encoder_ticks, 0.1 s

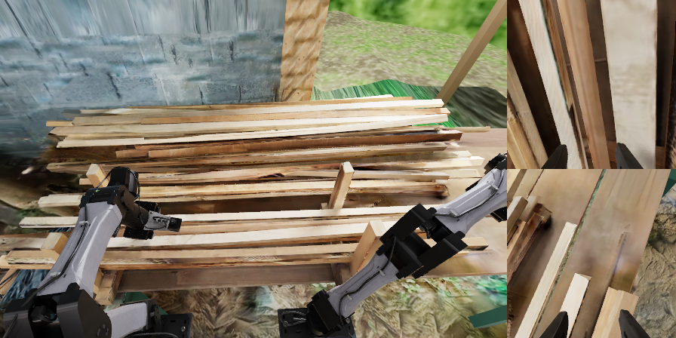R joints -65 119 130 -65 3 2, 213 -703 246, 21 -53 -82, -93 -37 1, 45. L joints 6 71 61 -65 8 105, 248 238 142, 26 -10 -96, -95 15 -28, 41. Camera -122 -49 807, 66 -3 -75, -4 -100 0
1307,3400,3525,1303,2078,2067,45,2112,2850,2738,1314,2140,3238,41

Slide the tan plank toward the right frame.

1307,3400,3525,1303,2078,2067,45,2169,2885,2777,1335,2121,3271,41
